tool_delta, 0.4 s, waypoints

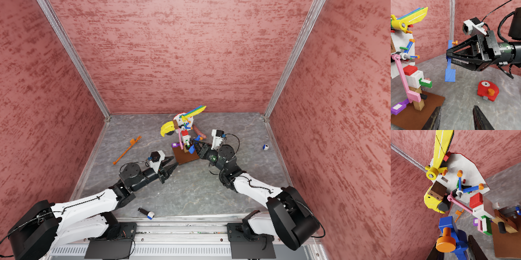R 9 647 456, -68 7 73, 51 76 40, 23. L -95 662 364, 80 7 59, 59 -5 -80, 35. Camera 889, 0 77 64, 100 0 0

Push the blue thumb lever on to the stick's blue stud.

R486585531472526452477 L438462553490484481501
